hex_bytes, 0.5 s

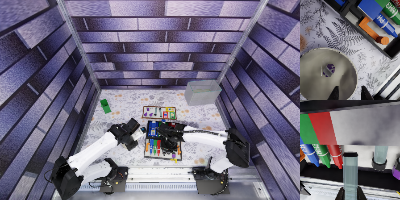R 95 810 257, -25 96 -13, 95 22 -20, 16. L -106 774 290, 18 97 15, 57 3 -82, 31. Camera 886, 0 76 65, 100 0 0

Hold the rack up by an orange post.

800800800800800800FEE82AA0993485AB75702AEA
